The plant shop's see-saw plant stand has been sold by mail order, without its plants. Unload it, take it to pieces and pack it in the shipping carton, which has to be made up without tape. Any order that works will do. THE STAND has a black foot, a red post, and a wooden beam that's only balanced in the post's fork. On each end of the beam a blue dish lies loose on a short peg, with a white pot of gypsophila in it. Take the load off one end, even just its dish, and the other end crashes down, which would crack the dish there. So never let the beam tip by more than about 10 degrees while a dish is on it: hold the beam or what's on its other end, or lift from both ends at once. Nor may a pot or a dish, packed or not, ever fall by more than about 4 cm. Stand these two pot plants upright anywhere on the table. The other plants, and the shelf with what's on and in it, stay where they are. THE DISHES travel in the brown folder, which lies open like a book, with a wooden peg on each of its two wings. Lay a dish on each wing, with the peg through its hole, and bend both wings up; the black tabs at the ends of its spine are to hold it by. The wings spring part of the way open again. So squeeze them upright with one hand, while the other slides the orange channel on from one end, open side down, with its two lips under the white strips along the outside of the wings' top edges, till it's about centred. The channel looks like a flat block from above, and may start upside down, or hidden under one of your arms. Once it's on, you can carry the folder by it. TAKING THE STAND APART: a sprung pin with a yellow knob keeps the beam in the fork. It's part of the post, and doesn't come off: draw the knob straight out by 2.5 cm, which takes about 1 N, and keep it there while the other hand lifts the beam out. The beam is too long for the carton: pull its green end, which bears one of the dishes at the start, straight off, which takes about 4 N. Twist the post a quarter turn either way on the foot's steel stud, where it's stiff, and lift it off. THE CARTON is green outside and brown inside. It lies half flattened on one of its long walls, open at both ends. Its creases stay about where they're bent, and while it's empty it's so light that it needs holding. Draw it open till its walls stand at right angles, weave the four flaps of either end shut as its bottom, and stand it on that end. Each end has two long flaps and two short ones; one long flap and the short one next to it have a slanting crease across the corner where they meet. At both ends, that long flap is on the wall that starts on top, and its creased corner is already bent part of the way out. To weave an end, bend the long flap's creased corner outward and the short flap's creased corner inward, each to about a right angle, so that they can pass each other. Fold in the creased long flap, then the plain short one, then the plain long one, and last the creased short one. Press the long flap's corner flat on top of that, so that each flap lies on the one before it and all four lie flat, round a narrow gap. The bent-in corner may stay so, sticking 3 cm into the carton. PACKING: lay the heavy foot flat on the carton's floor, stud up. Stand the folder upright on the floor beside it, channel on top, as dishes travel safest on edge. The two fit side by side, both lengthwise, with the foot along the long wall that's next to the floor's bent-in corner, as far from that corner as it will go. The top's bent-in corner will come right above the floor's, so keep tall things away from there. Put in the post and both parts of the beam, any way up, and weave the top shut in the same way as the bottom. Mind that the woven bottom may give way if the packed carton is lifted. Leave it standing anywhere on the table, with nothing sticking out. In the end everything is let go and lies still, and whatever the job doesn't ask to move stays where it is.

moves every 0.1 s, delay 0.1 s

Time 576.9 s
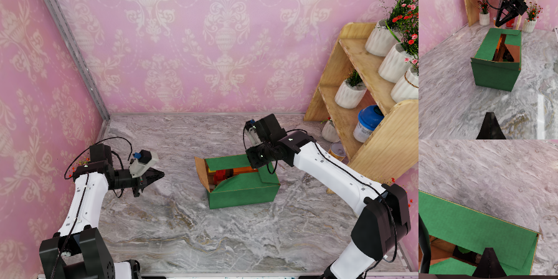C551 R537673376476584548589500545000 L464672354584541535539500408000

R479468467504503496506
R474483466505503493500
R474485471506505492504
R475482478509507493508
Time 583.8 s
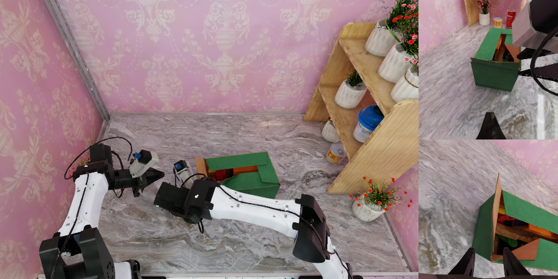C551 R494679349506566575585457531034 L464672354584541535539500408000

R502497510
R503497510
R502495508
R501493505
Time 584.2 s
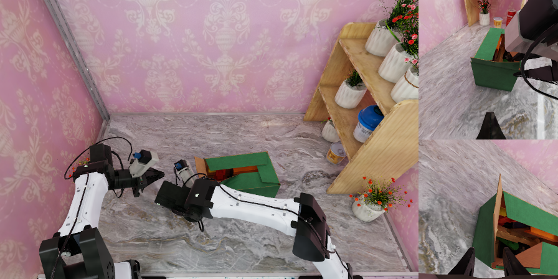C551 R494681352506566575585457530034 L464672354584541535539500408000

R501493503
R502493502
R502493502
R502493502
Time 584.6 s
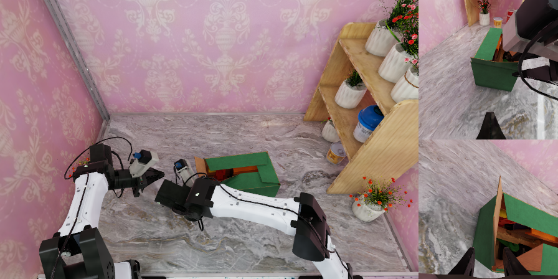C551 R494680352506566575585458530034 L464672354584541535539500408000

R502493502
R502493502
R502493502
R502493502
R502493502
R502493502
R502493501
R501495500
R500498499
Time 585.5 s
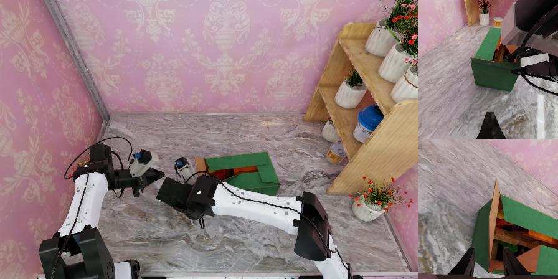C551 R494679353505566575586458530034 L464672354584541535539500408000

hold
hold
hold
hold
hold
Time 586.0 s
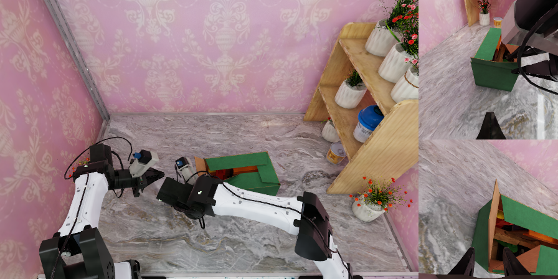C551 R494679352505566575586459531034 L464672354584541535539500408000

R500498499
hold
hold
hold
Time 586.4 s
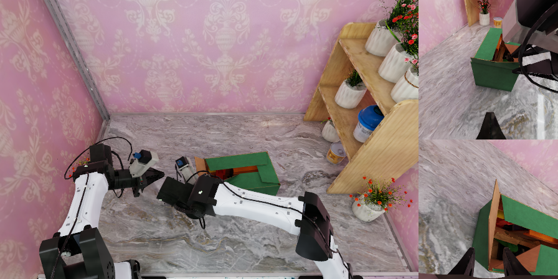C551 R494679352504566575586459531034 L464672354584541535539500408000

hold
R500500500500500500466
R500500500500500500466
R500500500500500500487
hold
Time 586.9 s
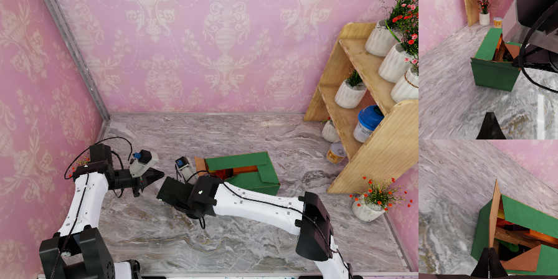C551 R494679352504566575586460531002 L464672354584541535539500408000

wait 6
R501500501496495504498
R501500501492490507498
R500500502487486511498
R498500502485483511498
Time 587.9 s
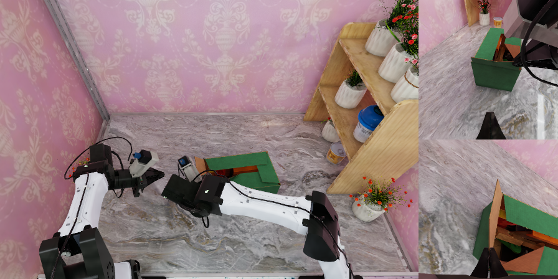C551 R495679352497569572587466537002 L464672354584541535539500408000

R497501502485481511498
R497503500484481511498
R497504499484481510498
R496504499484481510498
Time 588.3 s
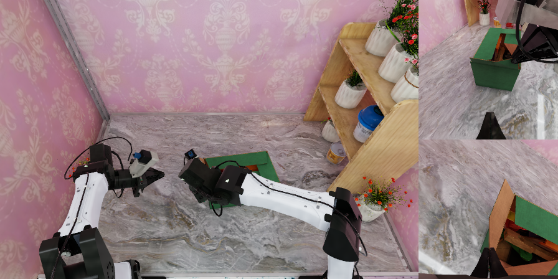C551 R495678353474578557581486556002 L464672354584541535539500408000

R496504499483481511498
R497504498482480512498
R496505498481481512498
R496505497480481512498
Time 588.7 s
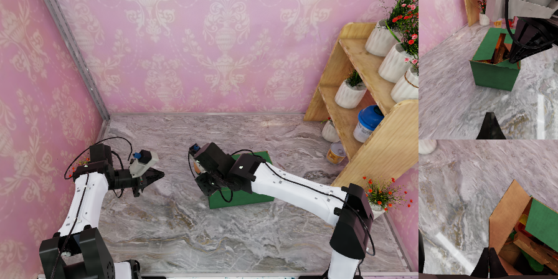C551 R495678354459582540572503569002 L464672354584541535539500408000

R496505497480482511498
R495505497479482511498
R494507497478482510498
R493508497477482510498
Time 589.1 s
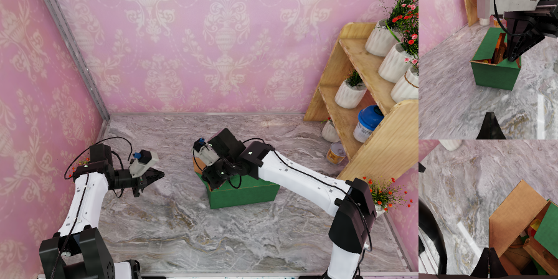C551 R496679355443581514557526578002 L464672354584541535539500408000

R493508497478484509498
R494507496479485508498
R495506495482488507498
R496505495485490506498
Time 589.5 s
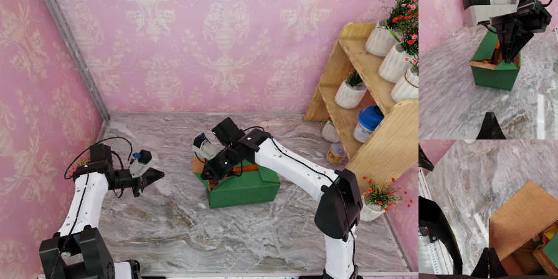C551 R495680356438578495546542578002 L464672354584541535539500408000

R496504494489493504498
R496503494492495503498
R496503495493497502514 L503502502500501499500
R496502496494497502508 L507503505
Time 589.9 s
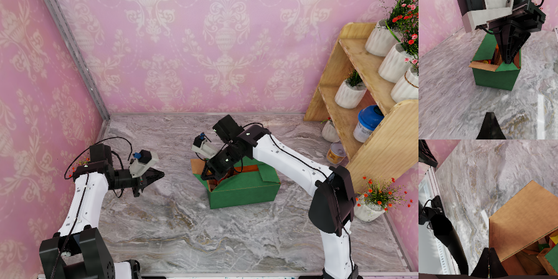C551 R495681355436576487541548577004 L464672354584541535539500408000

R495502498494498503515 L517509513501503498500
R494503499495498503508 L527515520500504497500
R493505498495498503506 L532519525500504496500
R498499499496498502500 L532519530501503495500
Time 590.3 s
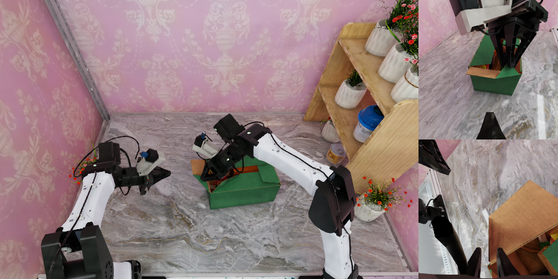C551 R496680355436576486541549577020 L472675357587539530533499406000

R503494501496498502500 L530517533503502495500
R508489502496498502500 L530515535503502495500
R512478502498499502500 L520509527503500496500
R516471501499499502500 L510503518503499498500
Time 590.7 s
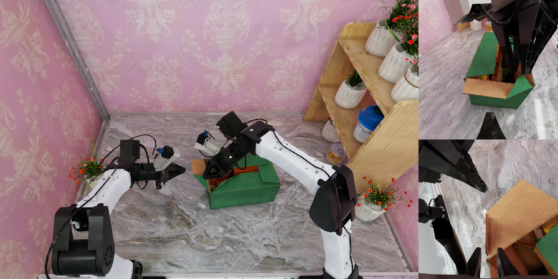C551 R498678357436576486542550576020 L481681364590535526528497404000

R515463494505504501500 L501499510504498499500
R513455489511509501500 L500500506503498500500
R514457483516513500480 L499502505
R514464483518516499480 L499503503
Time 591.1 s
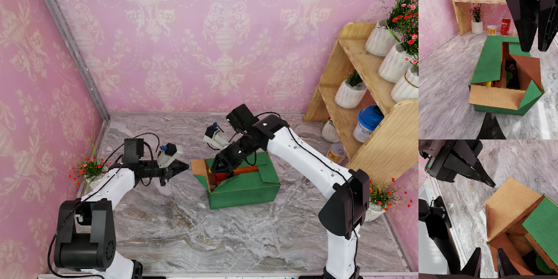C551 R505668356437577495547544576013 L483680367591533527529499404000

R514480485518517498494 L499503503
R515492490518519498500 L499503502
R515503493518520498500 L499503502
R515506495520521498500 L499503502
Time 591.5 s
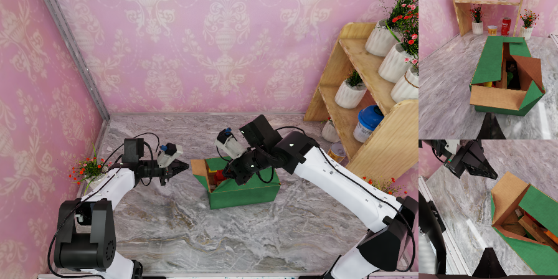C551 R512661347440578518559528576000 L483680367591533527529499404000

R512509498521521500500 L499503502
R509510502520520501500 L499503502
R505507507517517502500 L499503502
R500505511514515503500 L499503502
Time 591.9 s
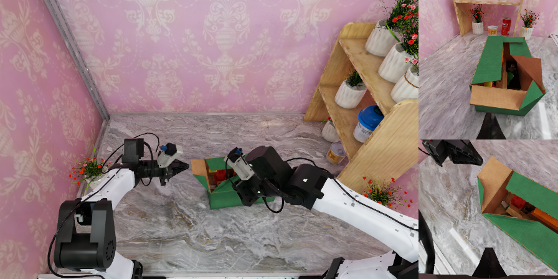C551 R520668340450576542572510569000 L483680367590533528529500404000

R497504511512512504500 L500502501
R496505508510510504500 L500502501
R495503507509508504500
R494501506508507504500
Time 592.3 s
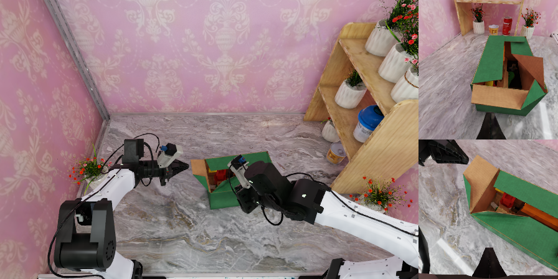C551 R521672341455572553578503562000 L483681367590533528530500405000

R494500505507506504500
R495501504507506503500
R495502503506506503500
R494500504505505504500
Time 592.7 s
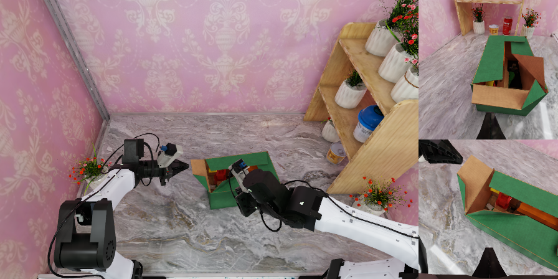C551 R522674341458569559581499559000 L483681367590533529530500405000

R494497504504503504500
R494495504503502504500
R493495503502502504500
R493496502501501504500
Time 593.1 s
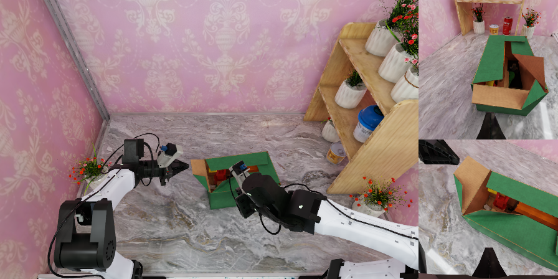C551 R522674341459568561582498557000 L483681367590533529530500405000

R493497502501501503500
R493497502501501503500
R493497502501501503500
R493498502501501503500
R492498502501501503500
R492497501501500503500
R492498501501500503500
R492498501501500503500
R492498501501500503500
R493498501
R493498501
R494499501
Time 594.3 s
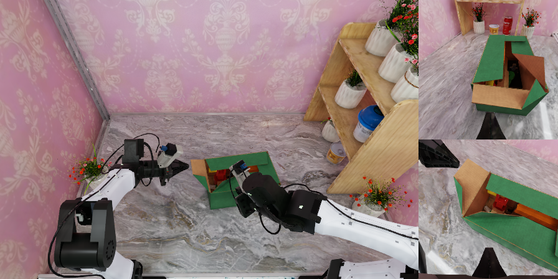C551 R522673342458567562582499557000 L483681367590533529530500405000

R494500501
R495500501
R496501500
R496501500
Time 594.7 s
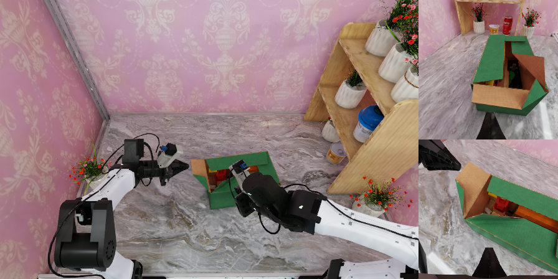C551 R521673342457566562582499557000 L483681367590533529530500405000

R497502500
R497501500
R497501501
R497501501
R497501501
R497501501 L508506500
R497501501 L515512501500499498500
R497501500 L520507502500498500500
R497502500 L520496506501497501500
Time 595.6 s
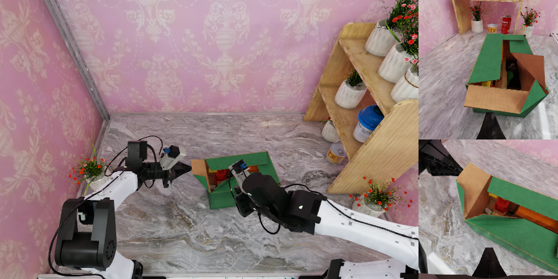C551 R521672342457565562582500557000 L486684366590533527529498404000

R498502500 L519480512502497505500
R498502501 L519473513501497508500
R499503501 L522471514501498511500
R499503501 L523476511499498512500
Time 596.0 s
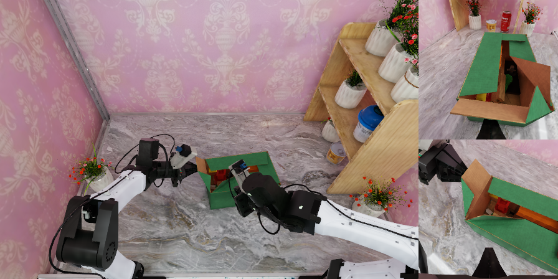C551 R521672342457565562582500557000 L494682367589538526529498404000

R499503501 L524489507496497514500
R499503500 L523501506494497515500
R499503500 L521515506492496517500
R499503500 L518523506491496518500
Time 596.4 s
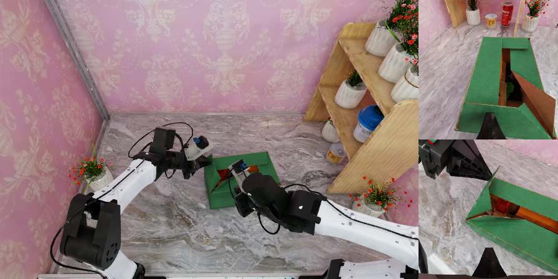C551 R520672342457565562582500557000 L504679370582551524528501404000

R499503500 L510533503490495519500
R499503500 L503541500488495520500
R499503500 L497534499490495516500
L494527497492496513500
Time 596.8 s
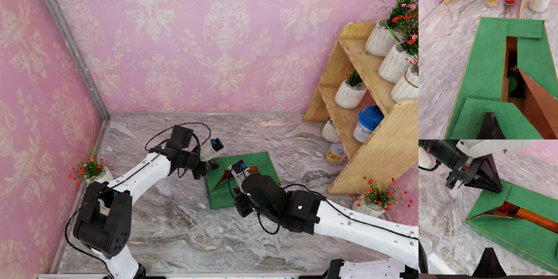C551 R520673342457565562582500557000 L509687370574564522530499404000

L492524495492496511500
L491524495493497509500
L491523495492497508500
L491523495492497508500
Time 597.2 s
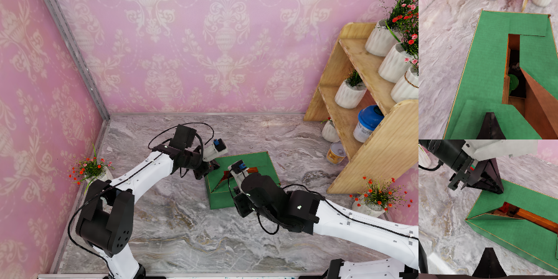C551 R520673342457566562582500557000 L509687371572566522530499405000

L491523495492497508500
L491510496494497507500
L491496498496498505500
L488482499498498503500
L486469500501499501500
L487461501503500498500
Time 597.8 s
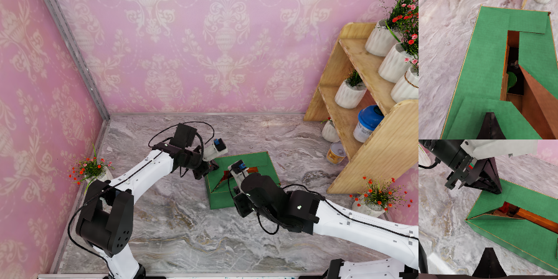C551 R520673342457566562582500557000 L508687370569569520531497405000

L476457501506501496500
L466458497506502494500
L463462494506503494500
R499503503 L463465491505504493500
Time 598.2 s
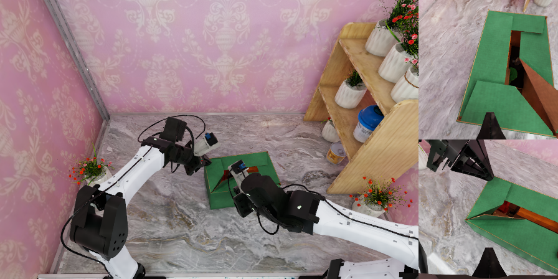C551 R520673342457566562582500557000 L498679371570568523534498406000

R497506506 L464468488505506493500
R496509509 L462469487505506492500
R497510509 L463469487505506492500
R497508509 L469469488505506493500
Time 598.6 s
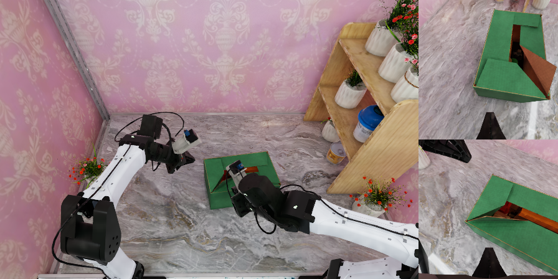C551 R519675343457566562582500557000 L486676370572565524534497406000

R497506508 L477469488506507493500
R496504507 L483472488506507494500
R497504506500497500500 L486475489505506494500
R498504505499497500500 L489478490504505495500
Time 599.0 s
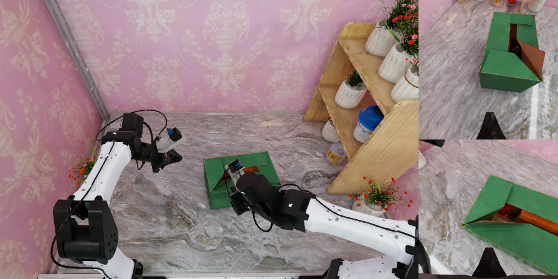C551 R518677345458565563583500556000 L477672369575562523531497405000

R499503503499497500500 L494480492504504495500
R498505503499497500500 L499483494503503496500
R497506504500497500500 L501485495503503496500
R497508506500497499500 L501485497503502496500
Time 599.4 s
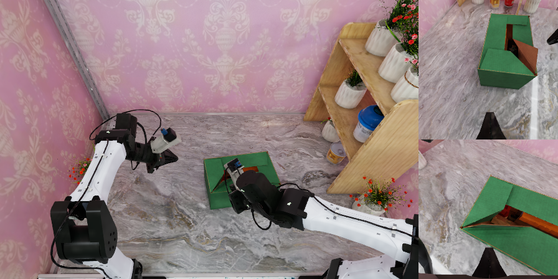C551 R518678346457565563583500556000 L474670367576561522529498404000

R497509506499497499500 L501485497503502496500
R496507506 L501485498503501497500
R497505505 L501485498502501497500
R498502503 L500485498502501497500
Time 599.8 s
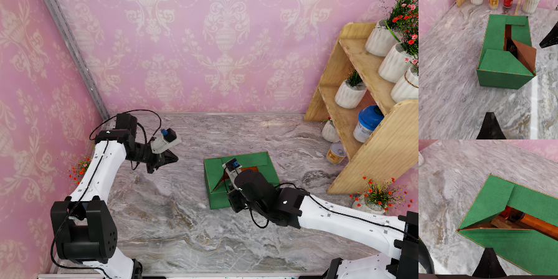C551 R517680348458566562583500557000 L474670367577560522528498404000

R499500502 L500485498502501497500
L500486498503501497500
L500486499503501497500
L500487499503501497500
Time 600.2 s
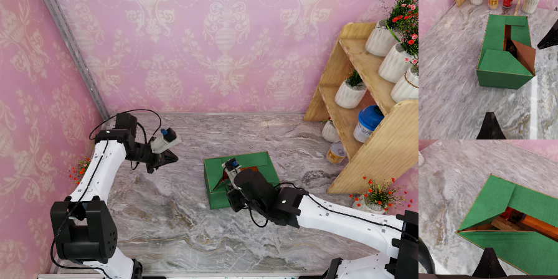C551 R517681348457566562582500557000 L474670367577560521528498404000

L500487499503501497500
L500487499503501497500
L501487499503501497500
L501487499502501497500
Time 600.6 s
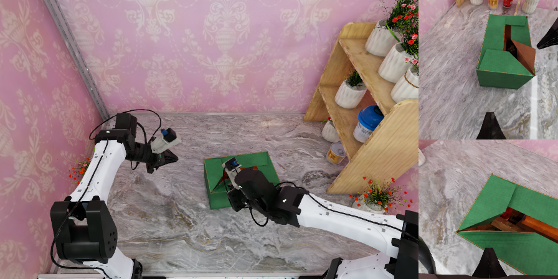C551 R517681349456566561581500558000 L474670367577560521528498404000

L500487499502501497500
L500487499502500497500
L500489499502500497500
L500490498502500498500
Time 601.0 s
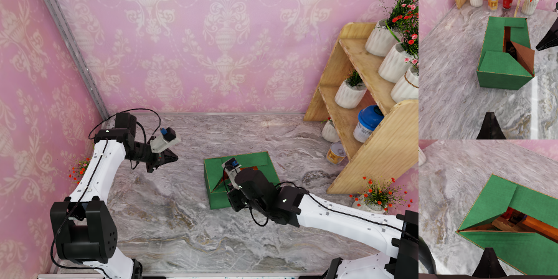C551 R516681349456566561581500559000 L474669367577560522528498404000

L500490498
L500490498
L500490498
L500490498
L500491498
L500492499
L500494499
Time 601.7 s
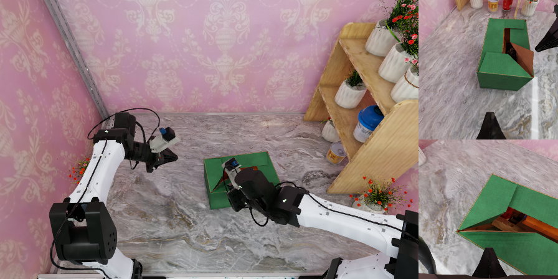C551 R516681349456566561581500559000 L474668367578559522528499404000

L500496500
L500496500
L500496500
L500496500
L500496500
L500497500
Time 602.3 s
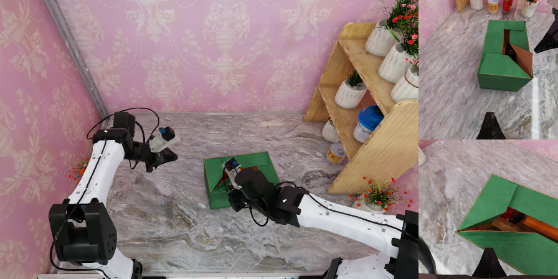C551 R517681349456566561581500559000 L474667367578558522528499404000

hold
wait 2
R496500507
R492501513500501500500
R488501519497501498500
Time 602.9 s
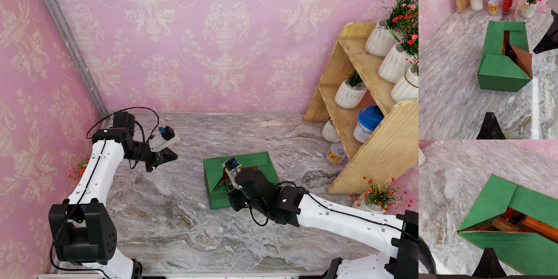C551 R517681349457567561581500558000 L474667367578558522528499404000

R483497521493501496500
R483497520489500494500
R486503515485499491500
R492518508480498487500
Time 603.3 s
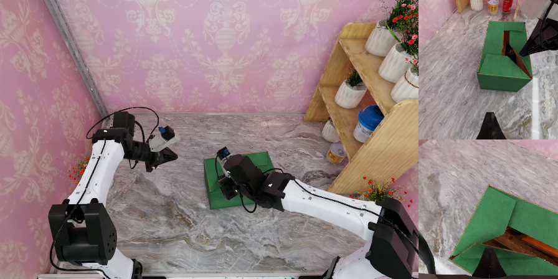C551 R510680359461572558583500556000 L474667367578558523528499404000

R497530503477498483500
R505542493474498481500
R512550484473498479500
R514539480478498484500
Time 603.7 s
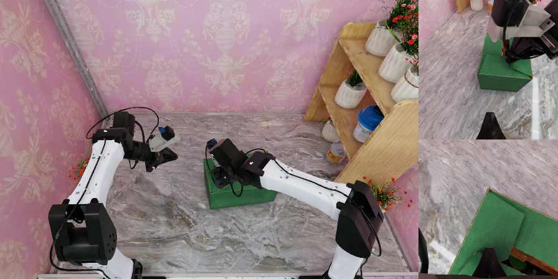C551 R507687364471585544583499556000 L474667367578558523528499404000

R515529479483498487500
R515526478486498489500
R514525479487498490500
R514525480487498490500
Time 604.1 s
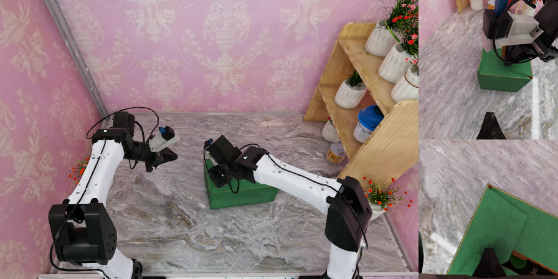C551 R507688364473587542583499556000 L474667367578558523528499404000

R514525480487498490500
R514525479488498490500
R514525479488498490500
R514521480488499490500
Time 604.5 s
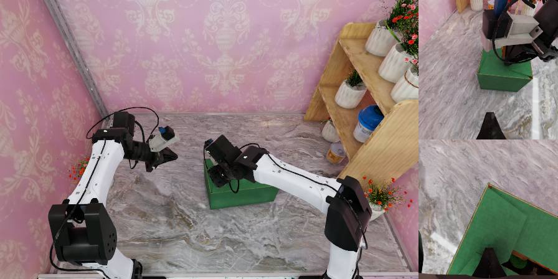C551 R507688364473587541583499556000 L474667367578558523528499404000

R513516480489499491500
R512502481491498493500 L500500500500500500520
R511487482493499495500 L500500500500500500520
R509473485495499497500 L500500500500500500514
R506476487497499499500
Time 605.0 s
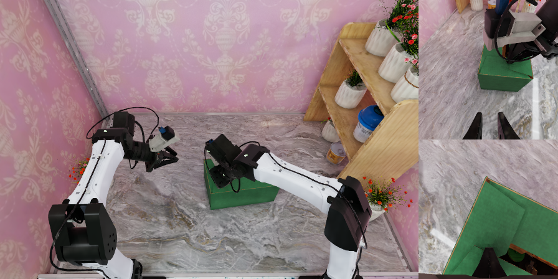C551 R509686362476590537583498556000 L474667367578558523528500404019

R511469486501499502514 L500500500500500500520
R519466481503499504509 L500500500500500500520
R521464480504500504507 L500500500500500500511
R528467477505499505515 L500500500500500500521
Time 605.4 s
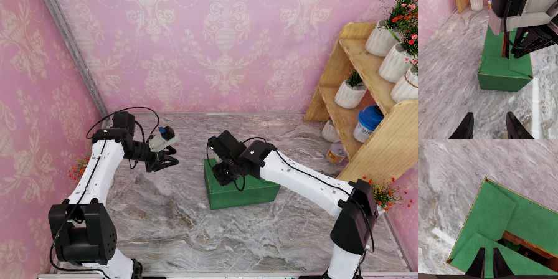C551 R513677359473588540583500556009 L474667367578558523528500404039

R533477475506499505517 L500500500500500500521
R539486472506500504509 L500500500500500500511
R526487480506499503500
R524482484508499505517
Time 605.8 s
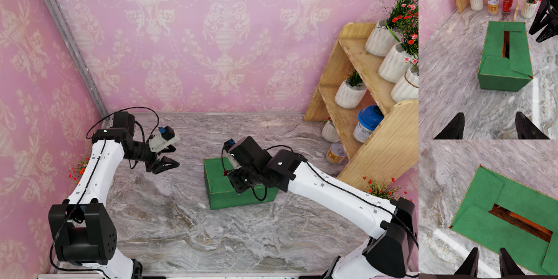C551 R522673351469585543582501557026 L474667367578558523528500404059

R526483485509499505517
R533486480508499504509
R527484485508500504500
R522484488507500504518
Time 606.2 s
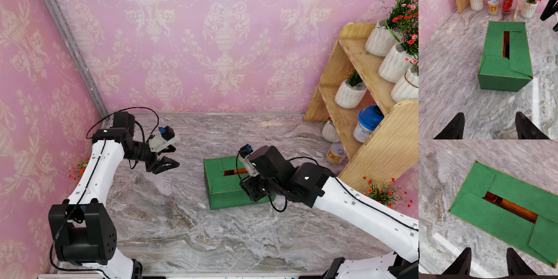C551 R531669346465580549582501557042 L474667367578558523528500404059

R518490490506500502518
R518494489505499501509
R517494490504499501500
R515493492504499501500
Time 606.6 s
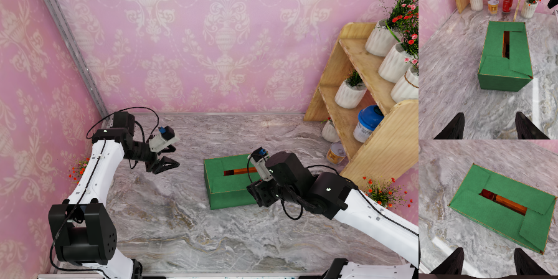C551 R536666342462575553582501557059 L474667367578558523528500404059

R512494494504500501500
R510497493
R509497494502499500500
R509496494502499500500
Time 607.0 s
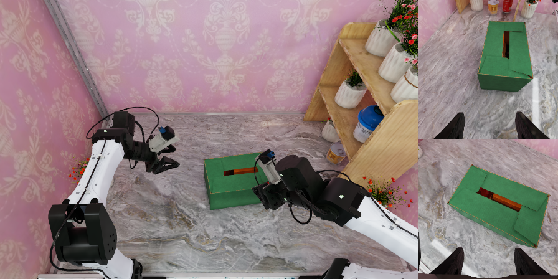C551 R540664341461573556582501557059 L474667367578558523528500404059

R510497493502499500500
R508499494
R506500495
R504501497
